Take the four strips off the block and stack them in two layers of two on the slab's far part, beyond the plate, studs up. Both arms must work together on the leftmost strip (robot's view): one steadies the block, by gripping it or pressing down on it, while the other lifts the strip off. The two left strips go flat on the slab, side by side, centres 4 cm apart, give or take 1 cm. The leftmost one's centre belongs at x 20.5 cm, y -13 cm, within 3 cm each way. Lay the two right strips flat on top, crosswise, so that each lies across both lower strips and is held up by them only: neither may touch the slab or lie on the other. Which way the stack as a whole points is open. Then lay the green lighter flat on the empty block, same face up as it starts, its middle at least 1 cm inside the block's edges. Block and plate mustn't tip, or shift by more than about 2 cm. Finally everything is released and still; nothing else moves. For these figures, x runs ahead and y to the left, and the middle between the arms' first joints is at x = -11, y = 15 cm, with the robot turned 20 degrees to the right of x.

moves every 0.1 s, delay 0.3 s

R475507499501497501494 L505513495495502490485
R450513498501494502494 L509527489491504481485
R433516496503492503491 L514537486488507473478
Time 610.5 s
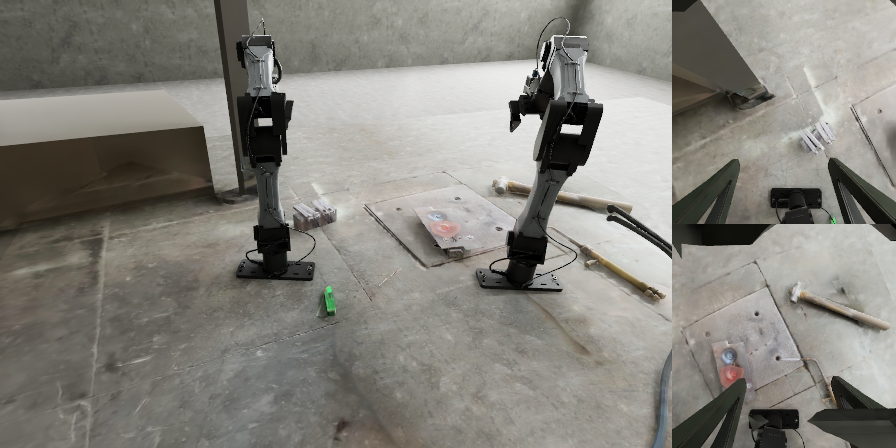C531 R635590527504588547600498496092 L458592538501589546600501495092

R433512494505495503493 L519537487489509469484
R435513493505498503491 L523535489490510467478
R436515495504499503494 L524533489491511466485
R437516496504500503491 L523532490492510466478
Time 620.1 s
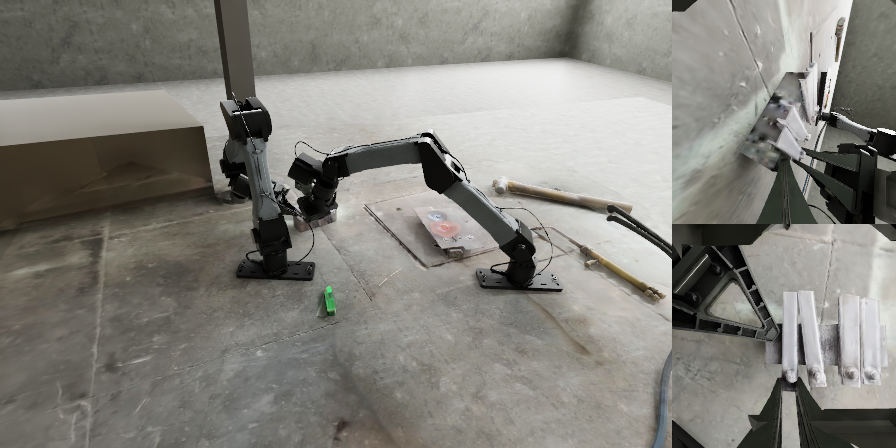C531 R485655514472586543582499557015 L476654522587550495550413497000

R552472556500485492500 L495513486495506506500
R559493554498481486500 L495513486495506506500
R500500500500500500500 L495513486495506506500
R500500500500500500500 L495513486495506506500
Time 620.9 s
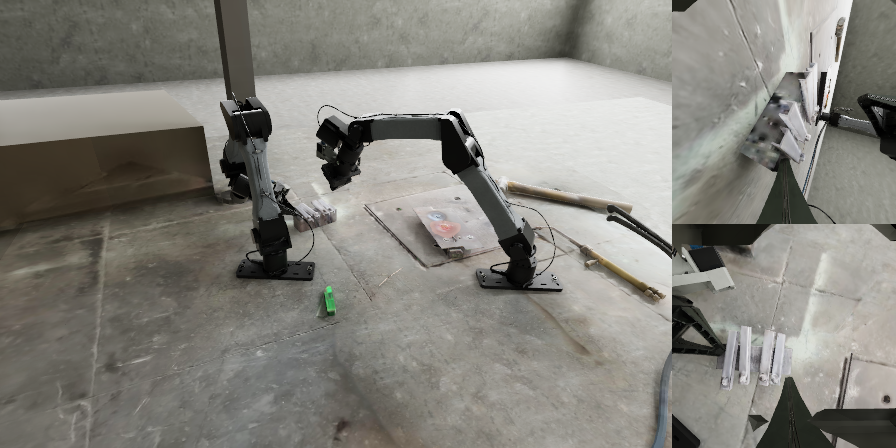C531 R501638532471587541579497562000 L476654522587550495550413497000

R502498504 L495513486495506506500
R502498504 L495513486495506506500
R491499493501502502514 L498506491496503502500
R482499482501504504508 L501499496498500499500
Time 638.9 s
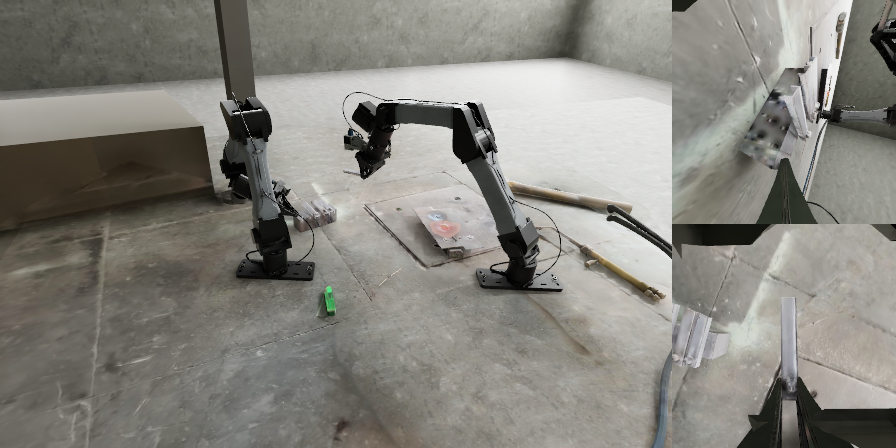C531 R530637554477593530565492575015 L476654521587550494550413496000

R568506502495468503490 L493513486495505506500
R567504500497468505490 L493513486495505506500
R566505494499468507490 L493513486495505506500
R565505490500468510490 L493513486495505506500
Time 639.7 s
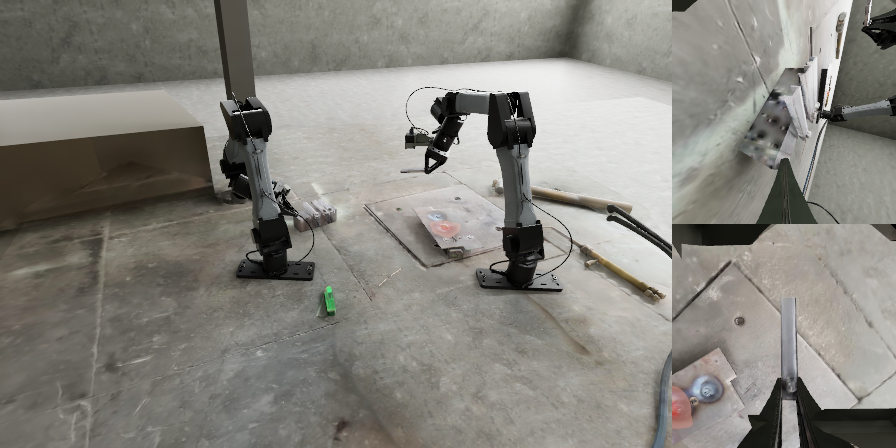C531 R582639565469594513527496596015 L476654521587550494550413496000

R504536488501484509490 L493513486495505506500
R495536489500489507490 L493513486495505506500
R491532490498492506490 L493513486495505506500
R492529489495495505490 L493513486495505506500
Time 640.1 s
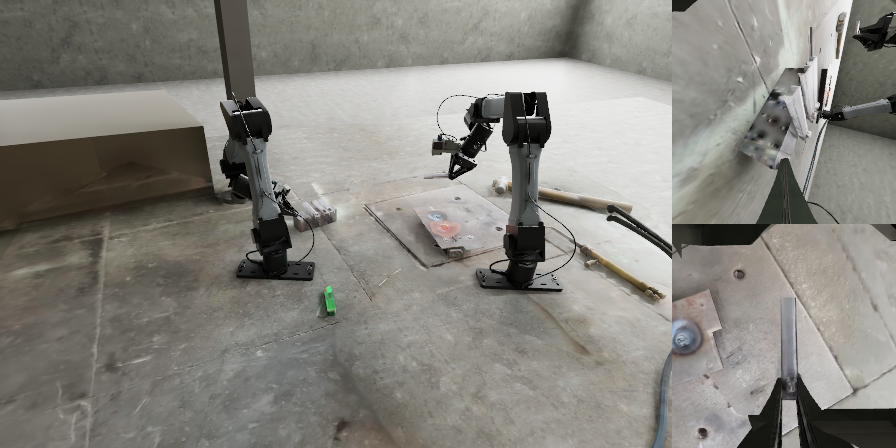C531 R598644564461591510510493599015 L476654521587550494550413496000

R492522490495496505490 L493513486495505506500
R493519490494497505490 L493513486495505506500
R493518489494497505490 L493513486495505506500
R493518490494498505490 L493513486495505506500
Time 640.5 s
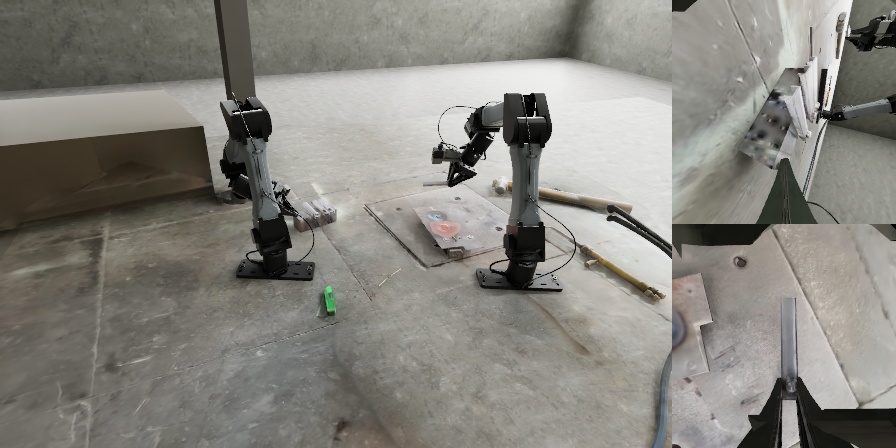C531 R597650564459590511504489599015 L476654521587550494550413496000

R493518490494498505490 L493513486495505506500
R493517490494498505490 L493513486495505506500
R493517490494498505490 L493513486495505506500
R493517490494498505490 L493513486495505506500
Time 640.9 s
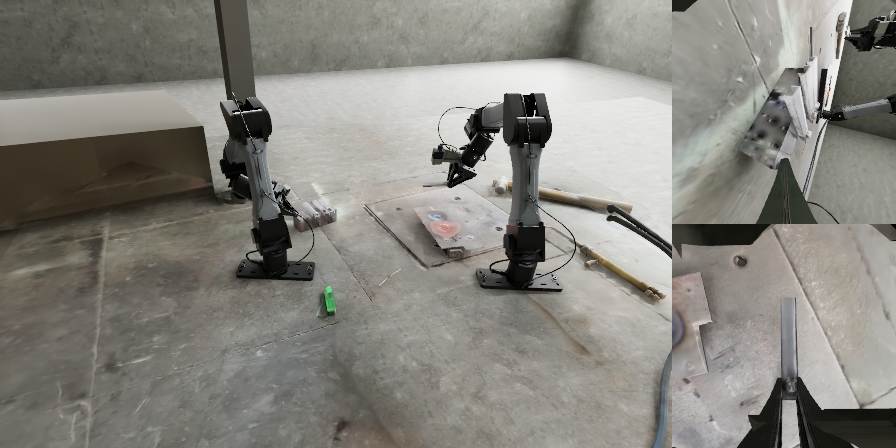C531 R597650563458590511503489599015 L476654521587550494550413496000

R494517490494498505490 L493513486495505506500
R494516490494498504490 L493513486495505506500
R494516490494498504490 L493513486495505505500
R494516491494498504490 L493513486495505506500
R494516491494498504490 L493513486495505506500
R494516491494498504490 L493513486495505506500
R494516491494498504490 L493513486495505506500
R494516491494498504490 L493513486495505506500
R494516491494498504490 L493513486495505506500
R496513492495498503490 L493513486495505506500
R497507495497499502490 L493513486495505506500
R498502497 L493513486495505506500
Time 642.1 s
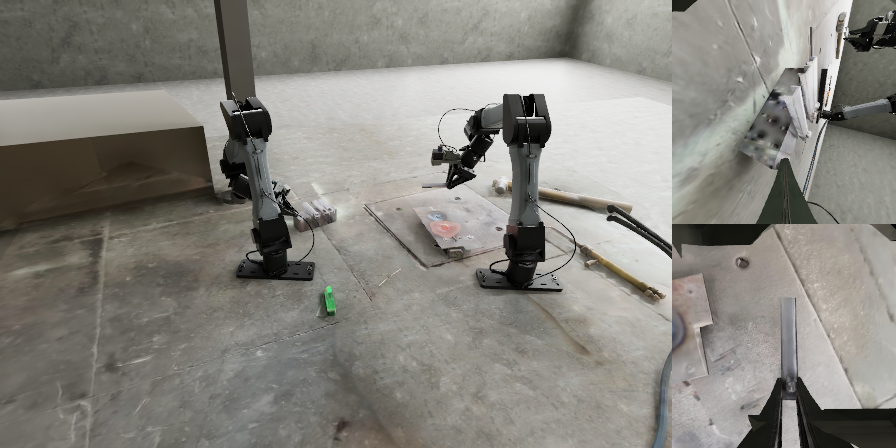C531 R596652563457590509503491600015 L476654521587550494550413496000

R499502497 L493513486495505506500
R499502497 L493513486495505506500
R499502497 L493513486495505506500
R499503497 L493513486495505506500
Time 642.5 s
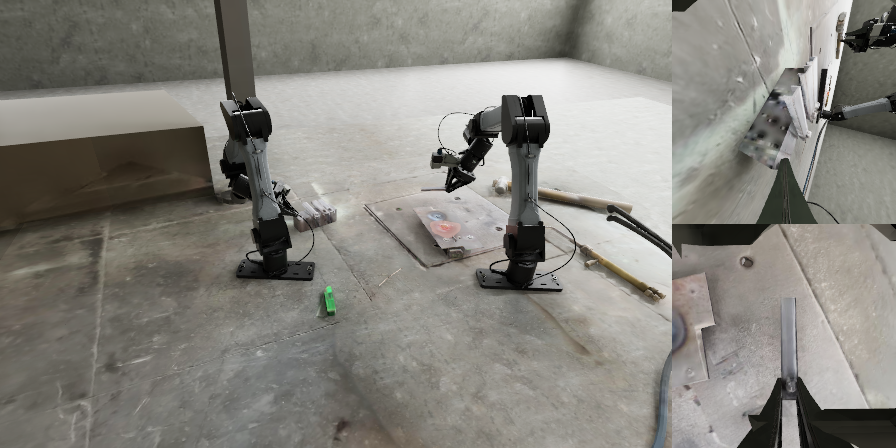C531 R596654562455589507502493600015 L476654521587550494550413496000

R500503498 L493513486495505506500
R500503498 L493513486495505506500
R500502498 L493513486495505506500
R500502498 L493513486495505506500
R500506495497499500490 L493513486495505506500
R501511492495498500490 L493513486495505506500
R501514492495499500490 L493513486495505506500
R501514494495499500490 L493513486495505506500
R501512496496500500490 L493513486495505506500
R501512497496500500490 L493513486495505506500
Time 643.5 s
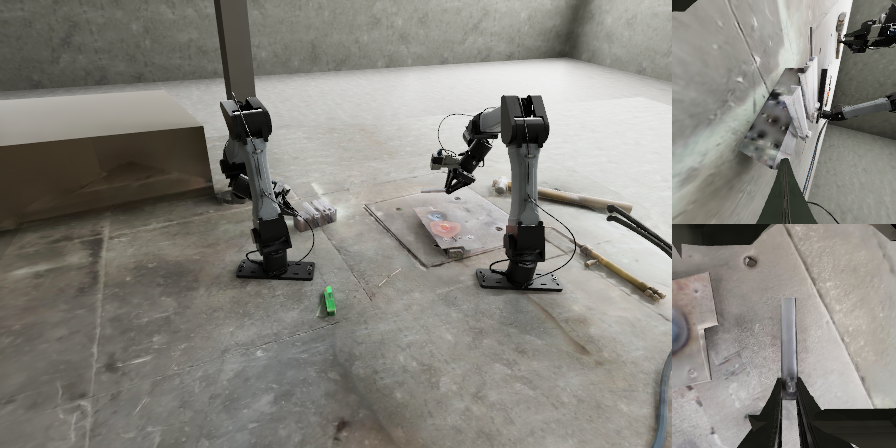C531 R596655560455589504501496600015 L476654521587550494550413496000

R501511497496500500490 L493513486495505506500
R501512497496500500490 L493513486495505506500
R501511497496500500490 L493513486495505506500
R501511498496500500490 L493513486495505506500
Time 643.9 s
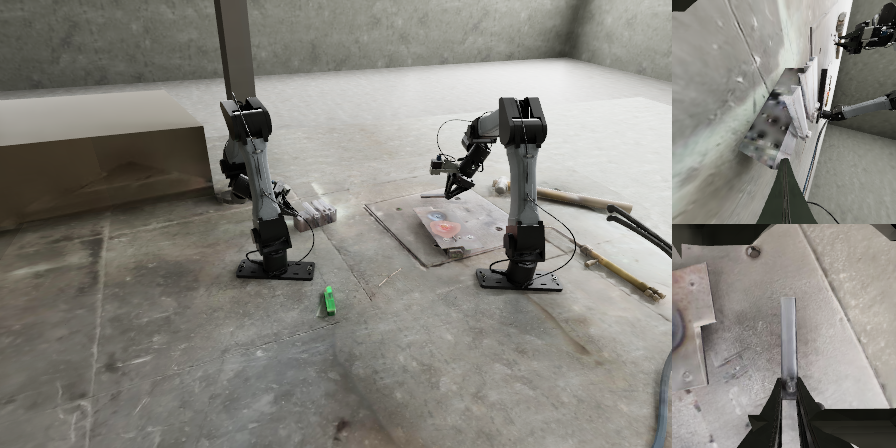C531 R596659559455589500500500600015 L476654521587550494550413496000

R501511498497500500490 L493513486495505505500
R501510498497500500490 L493513486495505506500
R500508499 L493513486495505506500
R501508499 L493513486495505506500
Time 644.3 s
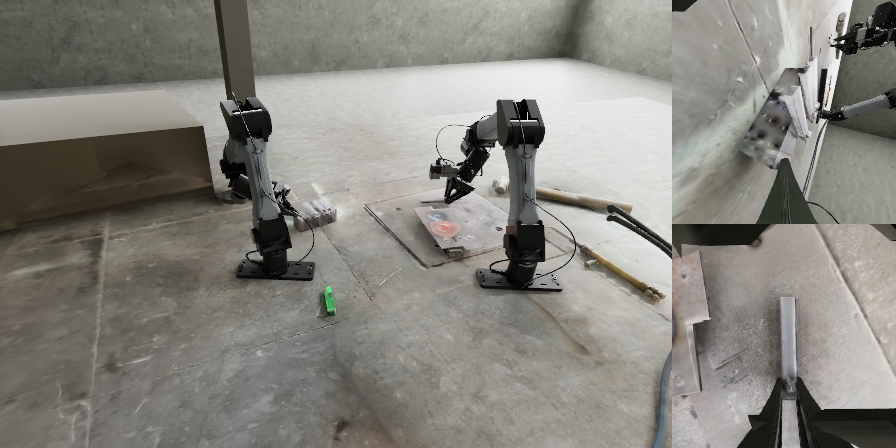C531 R596663558455589496500505600015 L476654521587550494550413496000

R501508499498500499514 L493513486495505506500
R501508499498500499513 L493513486495505506500
R501508499498500499511 L493513486495505506500
R502508499 L493513486495505506500
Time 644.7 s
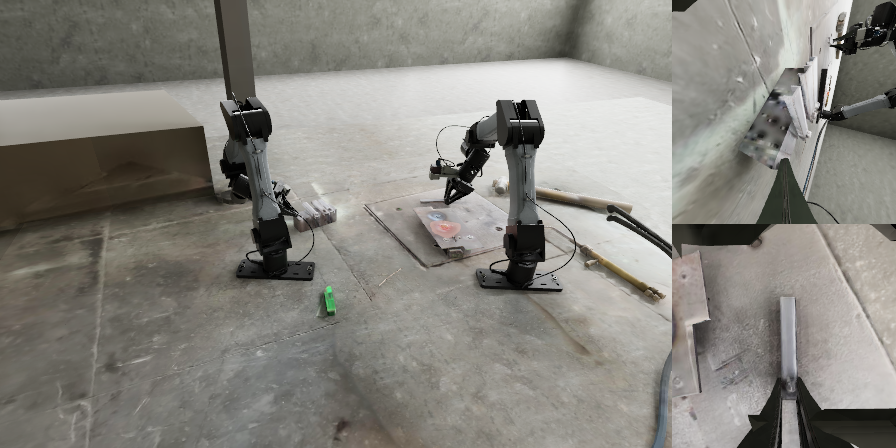C531 R595663558454589496500505600016 L476654521587550494550413496000

R502508499 L493513486495505506500
R503508499 L493513486495505506500
R502509499 L493513486495505506500
R502509499 L493513486495505506500
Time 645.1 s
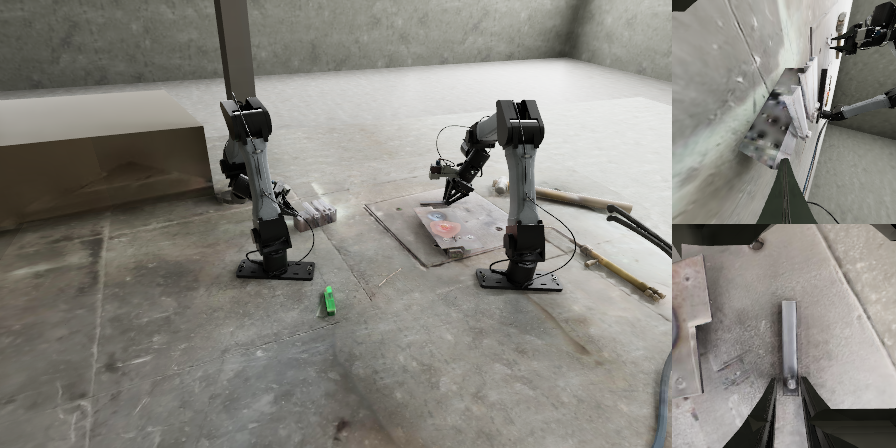C531 R595663557454588495500506600027 L476654521587550494550413496000

R503508499 L493513486495505506500
R503508499 L493513486495505506500
R502508499 L493513486495505506500
R502508500 L493513486495505506500
R502508500 L493513486495505506500
R503508499 L493513486495505506500
R502482505505500498500 L495489491495505506500
R502456510512500499500 L498465496495505506500
R501431511512501498500 L485463498496500517514
R499408511512501498500 L473469503502496527509
R476417521512507494500 L464481496498490533512
R455437525510513490500 L459489490494486534506
R434463518505520488500 L454493489494482535511
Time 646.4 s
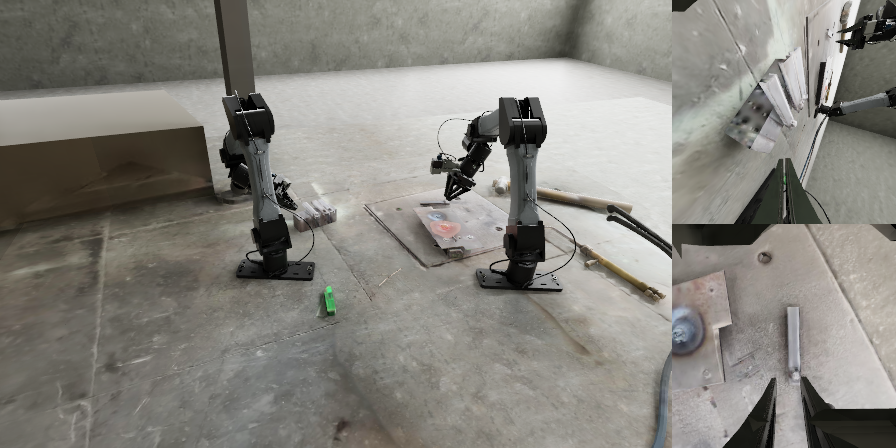C531 R595654556454588495500505600027 L475646519582556489556417497008

R427478513502525488500 L451493490495480535508
R430488511502530490500 L451491489496477534511
R432492513505533492500 L451489489497475533507
R432495508506534495500 L452486487498473532510
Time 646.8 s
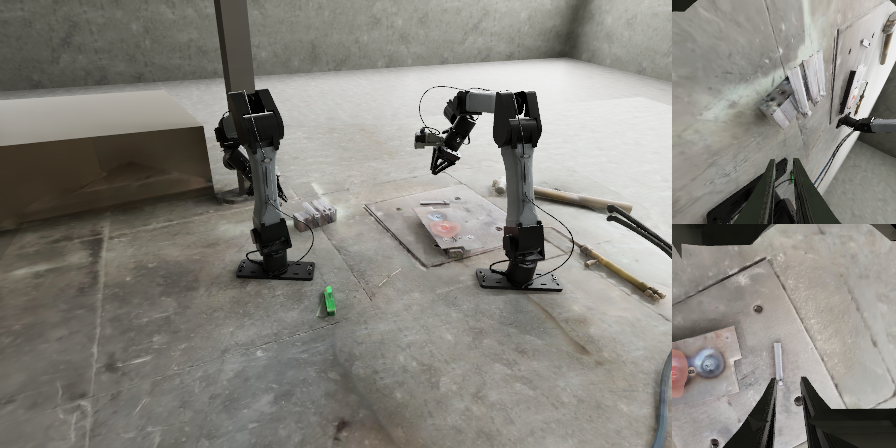C531 R579636561460592506506496600027 L466642517562578496578438504022

R431494505507534498500 L453484486498471531507
R431491499508534502500 L455483485499471529509
R431489495509534506500 L456482484500471527506
R432489489509533509500 L460482484501472524507
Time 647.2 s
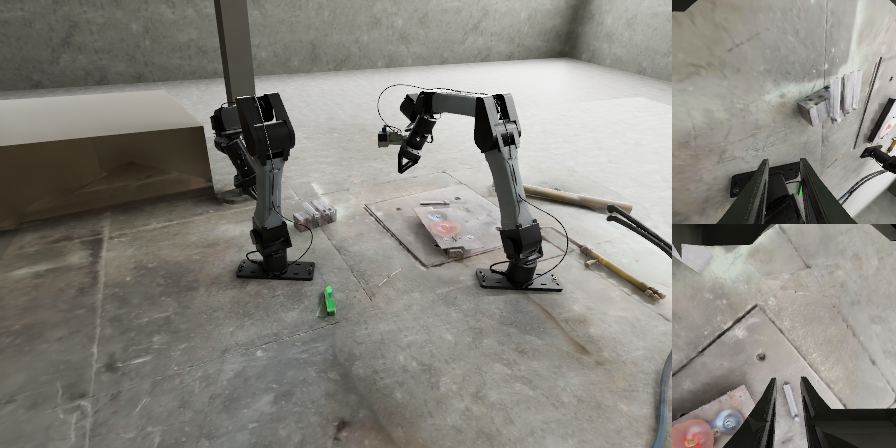C531 R553636561469594517527492596027 L454638515535593508591464521035

R431488486510533511500 L464482484502474521500
R433488481509532514500 L469484485502477518505
R434487477509531516500 L473486486502479516500
R438486471507530519500 L478489488501483513500
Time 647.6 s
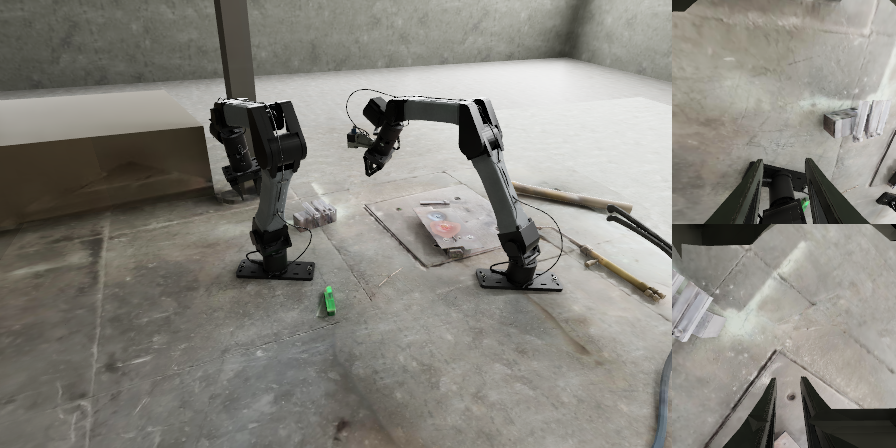C531 R528636554470591530550488586027 L444634512509598516590485542045

R440485468507529522500 L481491489500485511500
R445487467506528522500 L485494490500488508500
R451492467504526520500 L487495492500491506500
R464509477502523513500 L489496493500493505500
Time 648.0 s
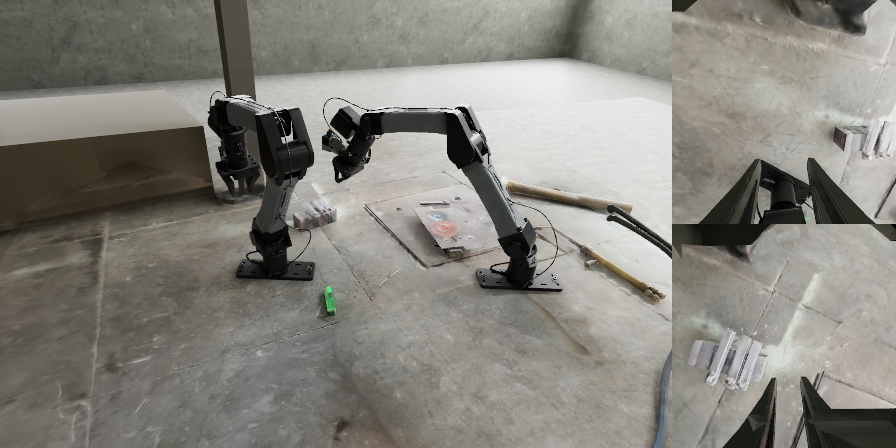C531 R504635542465584542569492572027 L438630510494598519584494554049

R472518488502520509500 L491496494500494504500
R485520501503516505500 L491496494500494504500
R492517507503512502500 L491496494500494504500
R495509509504508501500 L491496494500494504500
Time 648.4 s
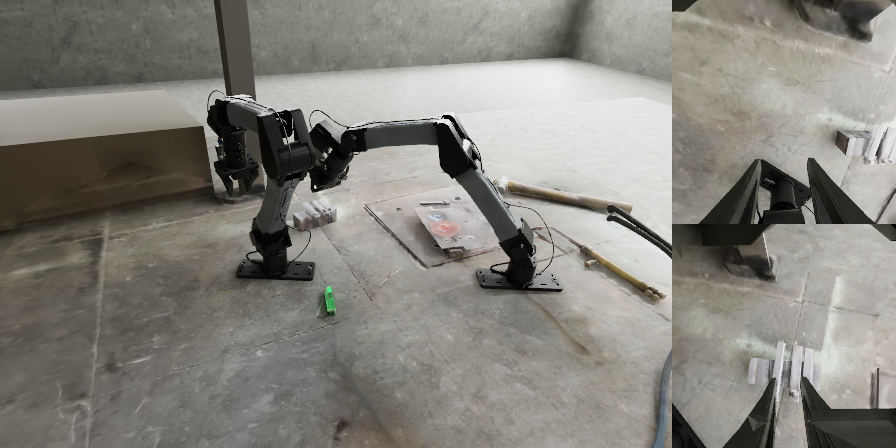C531 R489638528461578549580502560027 L437630509492598519582496557049

R495503508504506501500 L492496494499494504500
R495495507505505502500 L492496495500494504500
R494489507505505504500 L492496495500494505500
R494486506505505504500 L492496495500495504500
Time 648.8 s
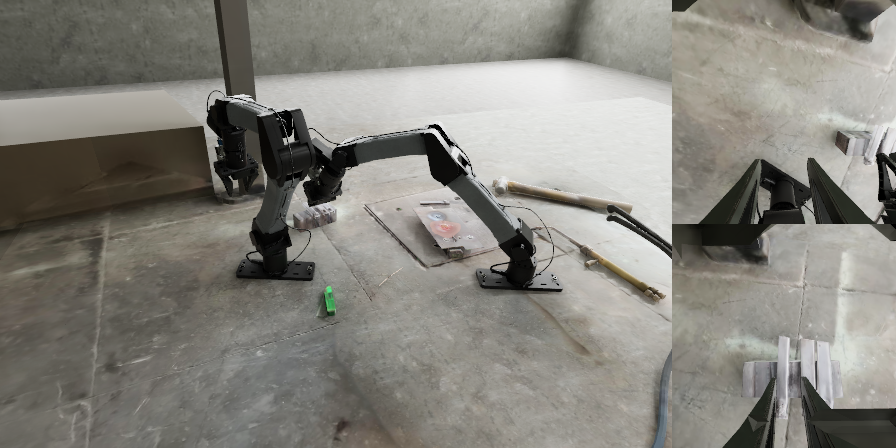C531 R487649528467580550585502553027 L437630509491598519582496558049

R494486506505504504500 L492496495500495504500
R494486506505504504500 L492496495500495504500
R494486506505504504500 L492496495500495504500
R494486506505504504500 L492496495500495504500
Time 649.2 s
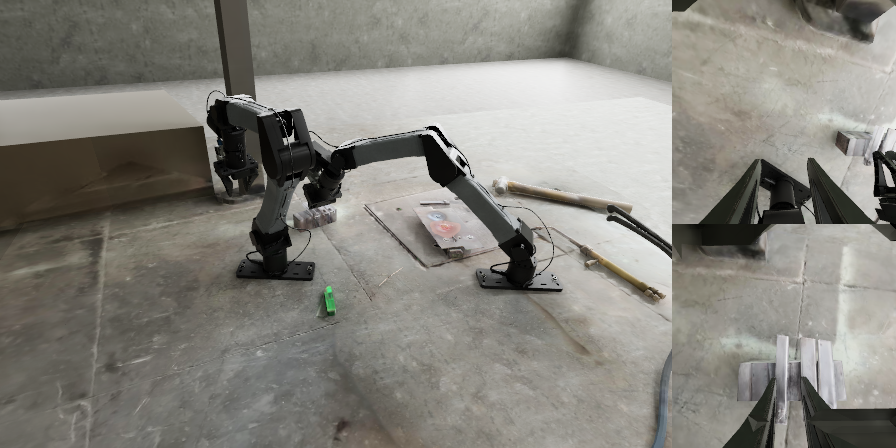C531 R487650528468580550585501553027 L437630509491598519581496558049

R494486506505504504500 L492496495500495504500
R494486506505504504500 L493496496500496504500
R495488505504503503500 L495497497500497503500
R497493502503502502500 L497498498500498502500
R498498500 L498498499
L498498500
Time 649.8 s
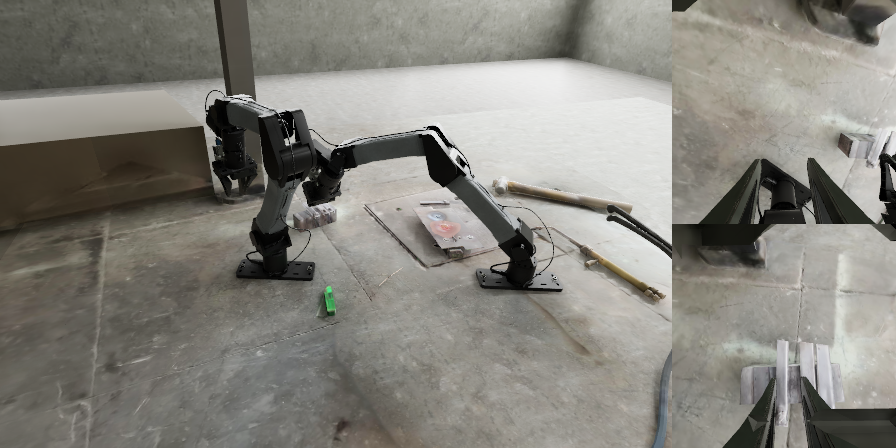C531 R487648529467579553586502551027 L436629508489598518580498560049

L498499500
L498499500
L498499500
hold
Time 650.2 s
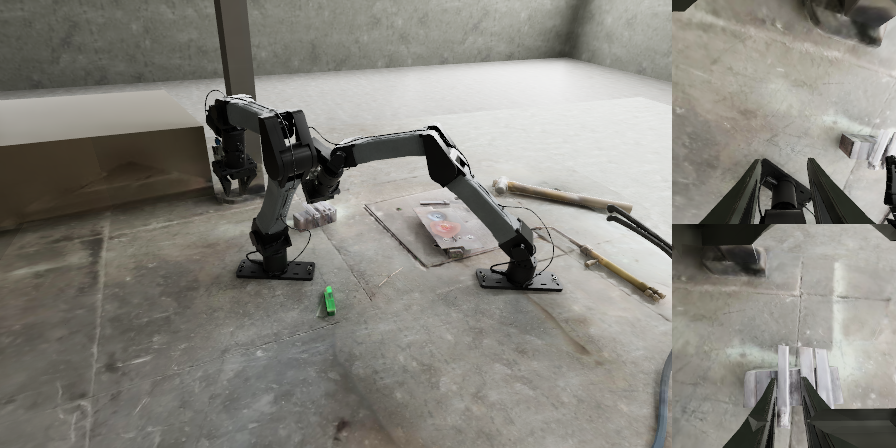C531 R486647530467577555587502550027 L435629508488598518579499561049

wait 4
R501502500
hold
hold
hold
R499500500
R498499500500500501500
R497500498
R496500496
R497501496
R498501498
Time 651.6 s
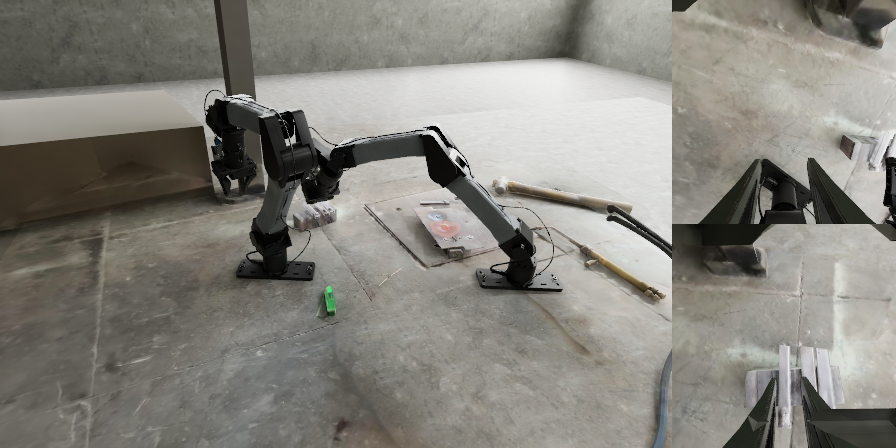C531 R485647529466577555587502550027 L435629507487598518579499561049

R499504500
R500507501500501499500
R501511500
R501513500500501497500
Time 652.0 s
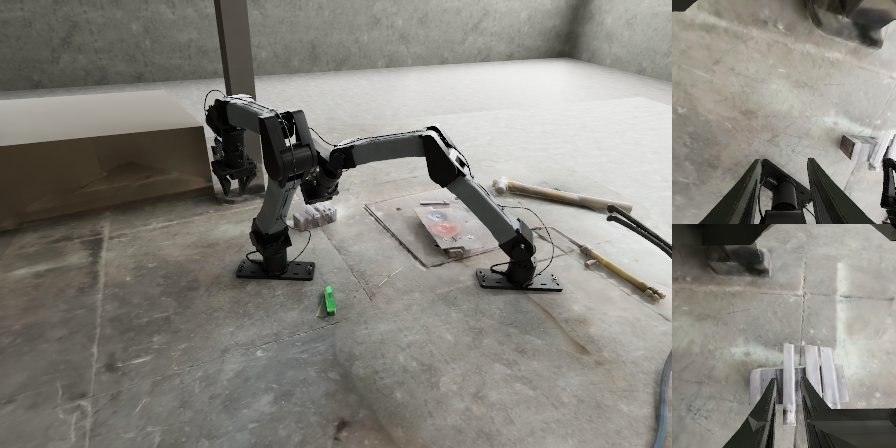C531 R485647528466576555586503550027 L435629507487598518579499561049

R501512499
R501512499499500497500
R501510499
R501510500
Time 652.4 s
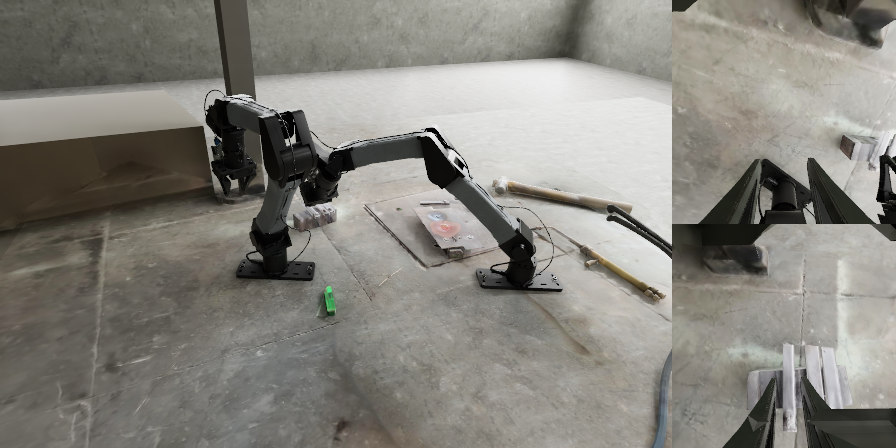C531 R485649528467577555587502549027 L435629507487598518579499561049

R501507500
R501505500
R502505499
R502506499
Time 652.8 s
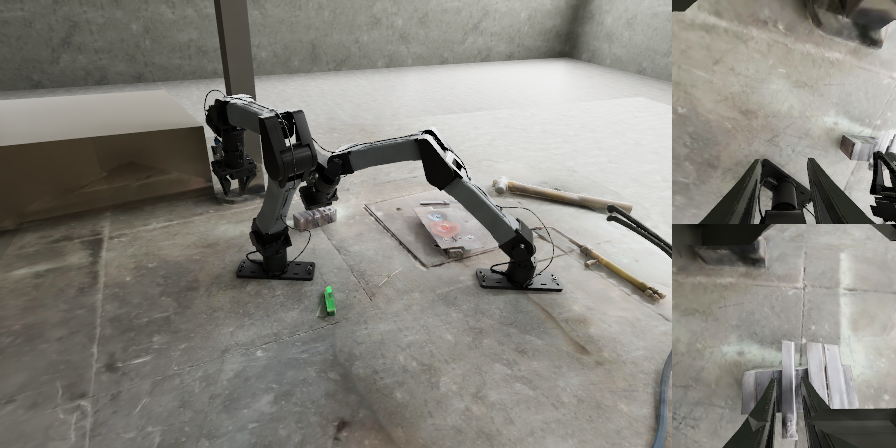C531 R485652528468577555587501549027 L435629507487598518579499561049

R502506499
R502506499
R502505499
R502506499
R502506499
R502506499
R502506499
R502505499
R502504499
R501503500
R501502500
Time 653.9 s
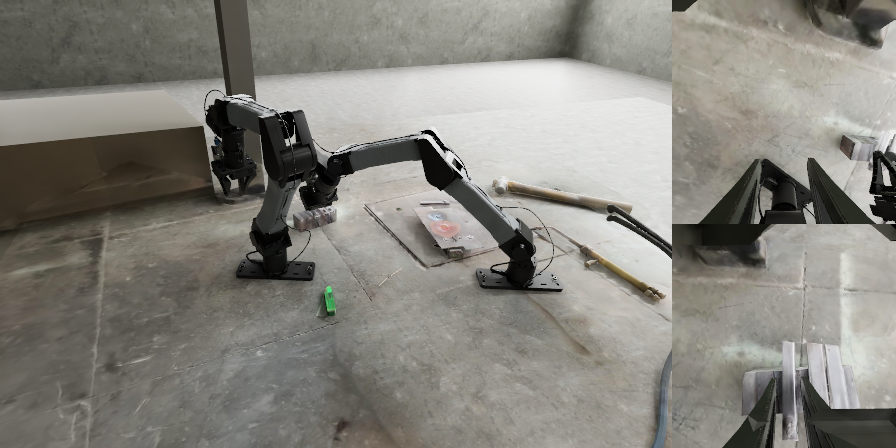C531 R485652528468577555587501549027 L435629507487598518579499561049

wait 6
R501504500499500498500
R501507500
R500505500
R499503500
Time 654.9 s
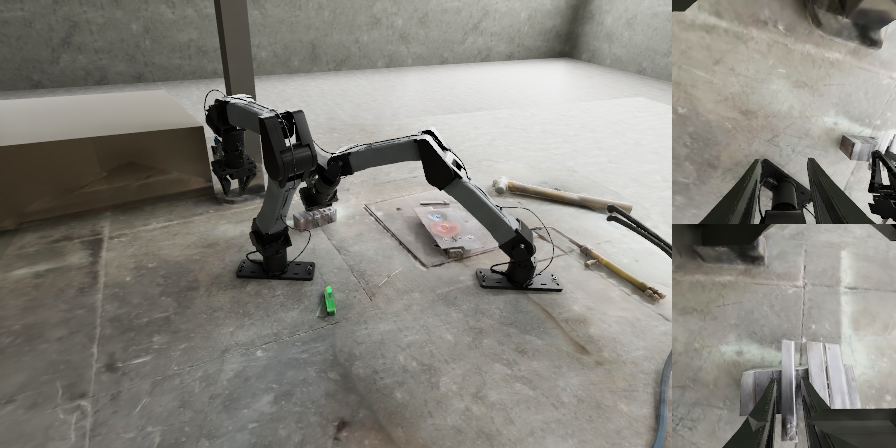C531 R485653528469578555587500549027 L435629508487598518579499561049

R499503500
R499503500
R499503500
R499503500
R499503500
R499503500
R499503500
R499503500
R499503500
R499503500
R499503500
R499503500
R500503500
R500503500
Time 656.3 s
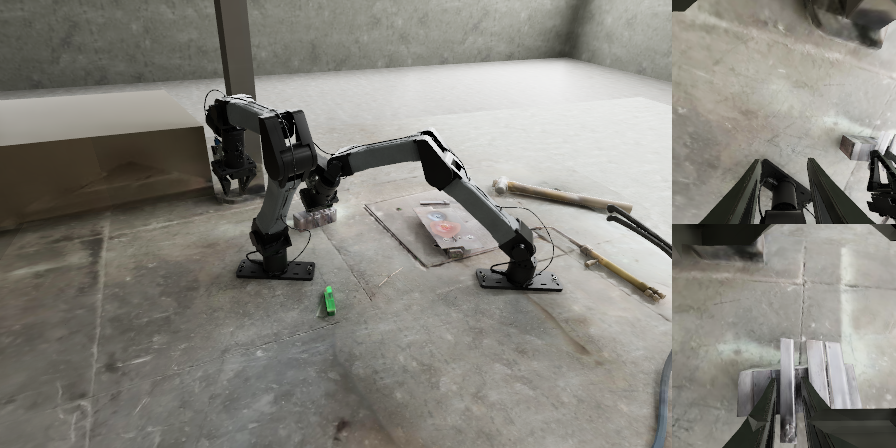C531 R485653528469578555587500549027 L435629508487597518579499561049

R501503500
R501503500499500499472
R501503500499500499472
R501503500499499499487
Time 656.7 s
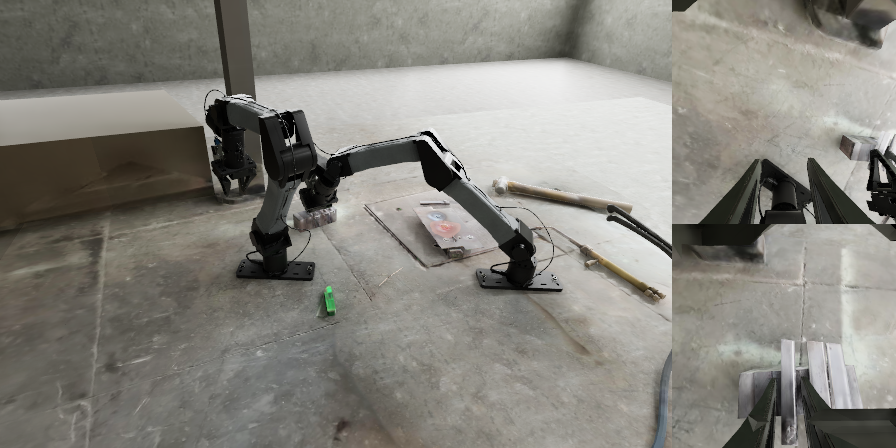C531 R485653528469578555587500549027 L435629508487597518579499561049

R501503500499500499486
R501503499499499499486
R501503500
R501503500
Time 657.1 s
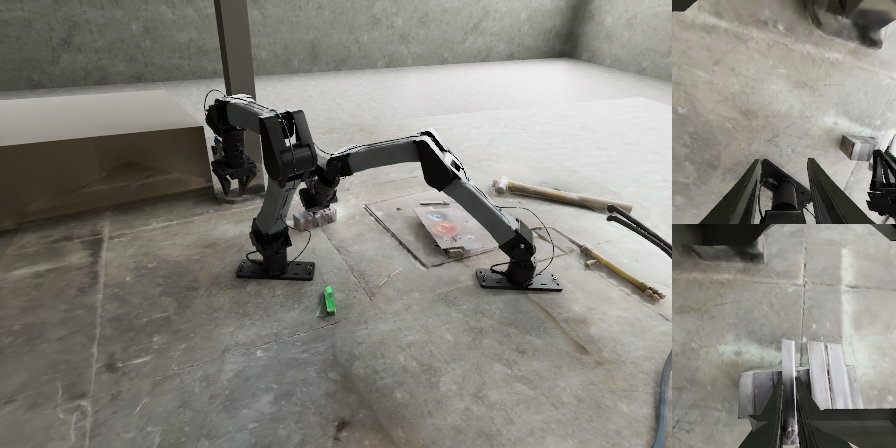C531 R485653528469578555587500549014 L435629508487597518579499561049

R501495500500499501490
R500486500501499502490
R500461501502499506490
R501435502504499511490
R518433519503493506490
R536433537501487501490
R551444552500482495490
R560459562500479490490
R562471554500475489490
R558474543499471490490
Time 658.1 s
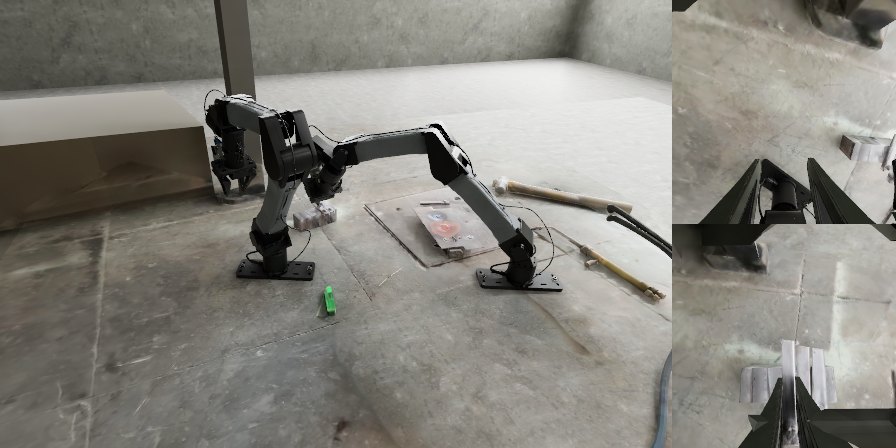C531 R490645533466579551584500554014 L435629508487597518579499561049

R557469534500469494490
R559465532500468497490
R563463529502467500490
R564464526502467502490
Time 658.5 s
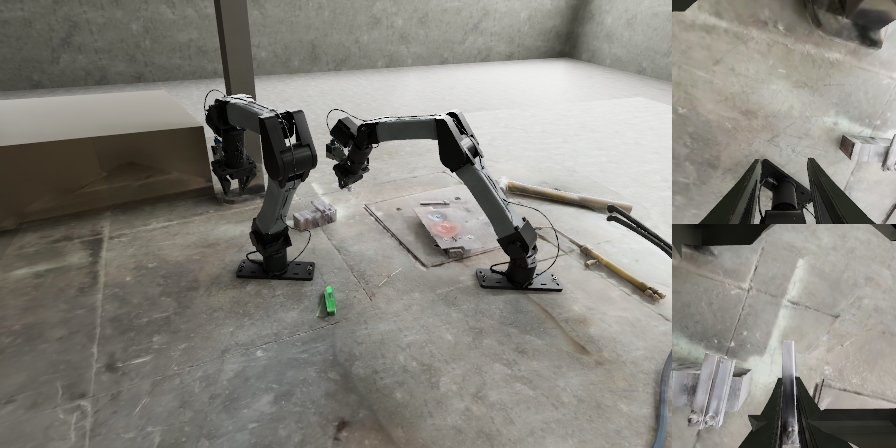C531 R512646553472587540573492568014 L435629508487597518579499561049

R566467520504466504490
R565468516505466507490
R566468510508466510490
R566467508510466512490
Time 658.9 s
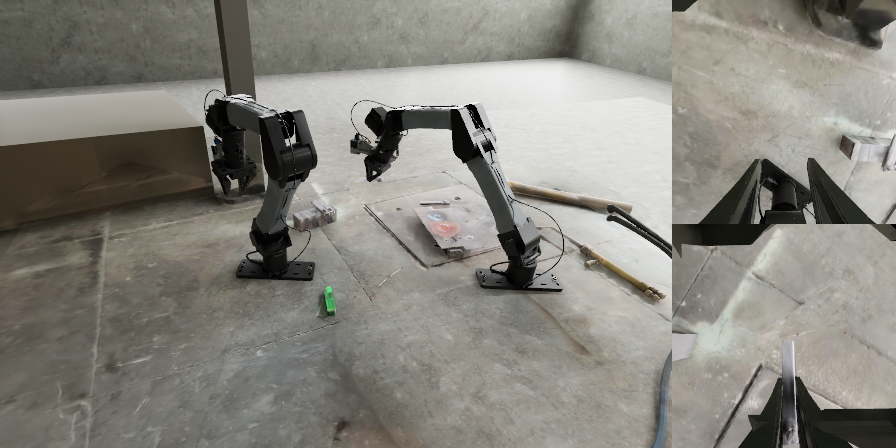C531 R535645566469591527555494583014 L435629508487597518579499561049

R566466503514467515490
R565466500517467517490
R559471496518470518490
R553475495518472518490
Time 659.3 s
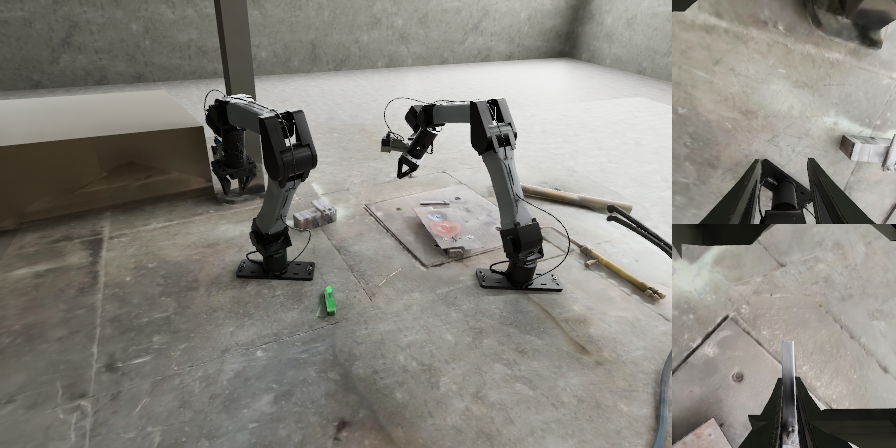C531 R560646572459590517533497594014 L435629508487597518579499561049

R533490492512477515490
R516503492508482513490
R502514493502488509490
R496524491496491507490
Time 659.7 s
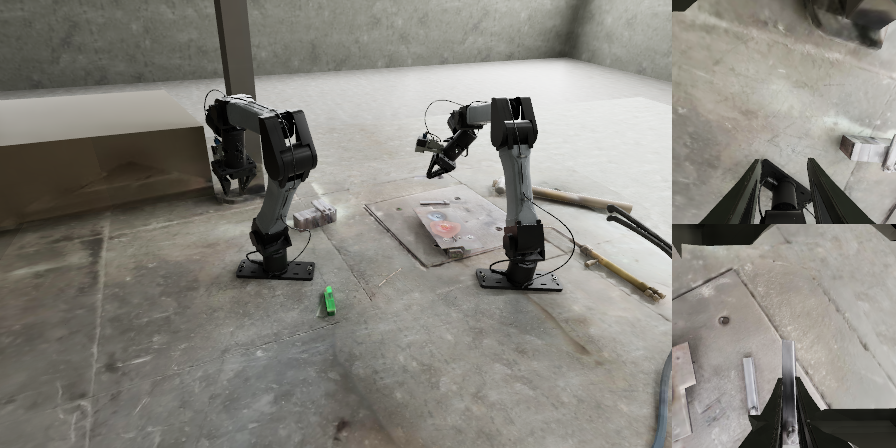C531 R584646573445582513513494599014 L435629508487597518579499561049

R496519492496495505490
R496509495498496505490
R497496497501497505490
R497492498502498505490
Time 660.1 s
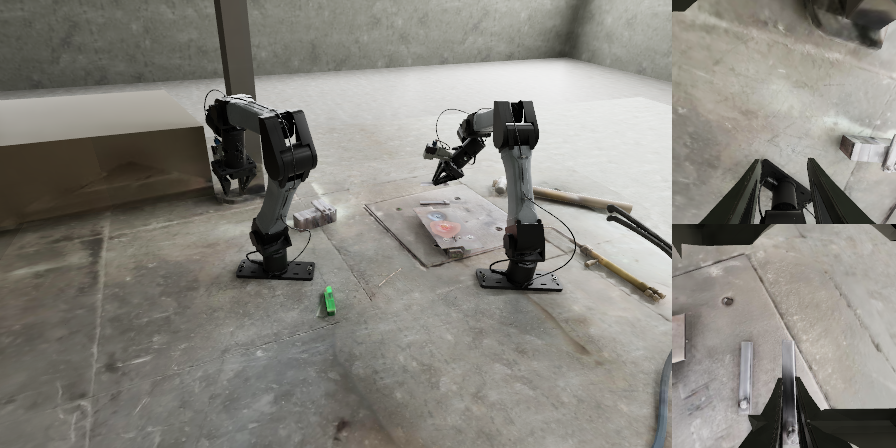C531 R587654572439579506503495600014 L435629508487597518579499561049

R497489499503498505490
R497489499503498505490
R497489498502498505490
R497489498502498504490
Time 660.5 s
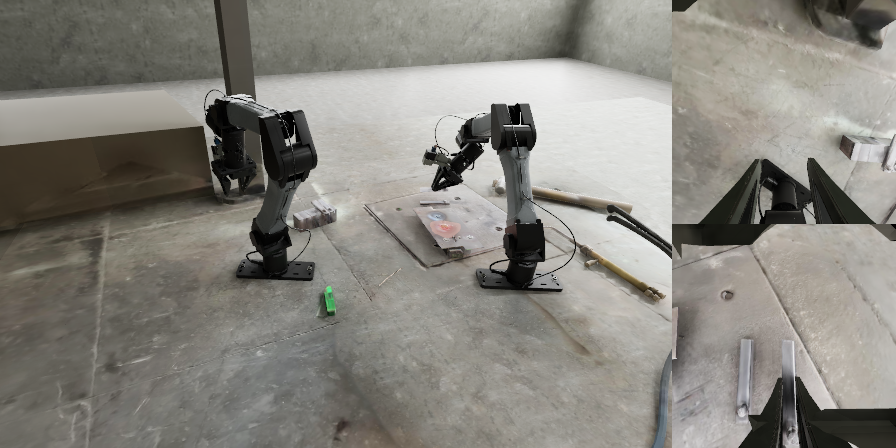C531 R587657572439579503502498600014 L435629508487597518579499561049

R497489499502499504490
R497489499503499504490
R498489499503499504490
R498489498502499504490
R498489498502499504490
R498489498502499504490
R498489498502499504490
R498489498502499504490
R498490498502499504490
R498490499502499503490
R499490500502499502490
R500490501
R500490502503500501490
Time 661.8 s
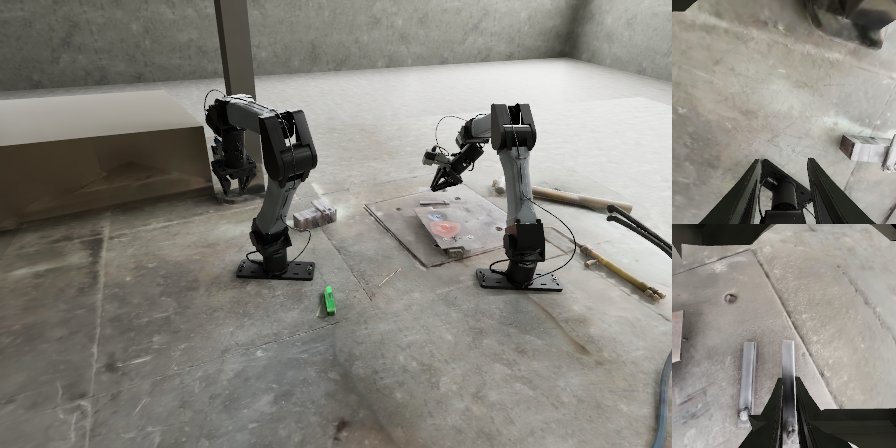C531 R586657571437577502501498600014 L435629508487597518579499561049

R501491502503500501490
R501491502
R501491501
R501491501
R501491501
R501491501
R502500495498499500490
R502510488493498500490
R502510491495499500490
R502509497
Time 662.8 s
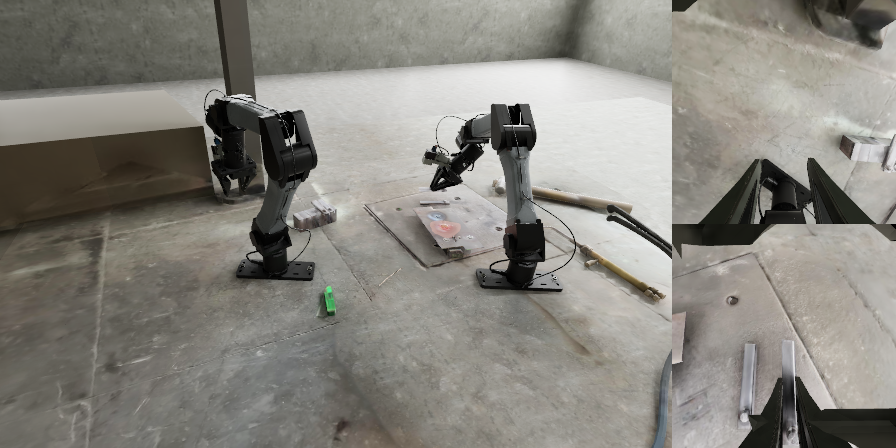C531 R585657571436577502500498600014 L435629508487597518579499561049

R502513498497500500490
R502515498496500500490
R502518497495500500490
R502520497495500500490
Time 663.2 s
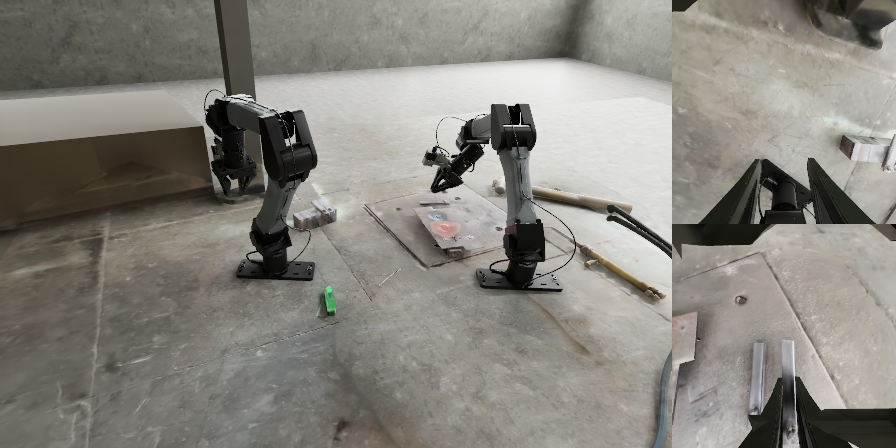C531 R585657568436577498499502600014 L435629508487597518579499561049

R502520498495500500490
R502520498495500500490
R502517498496500500490
R502512499497500500490
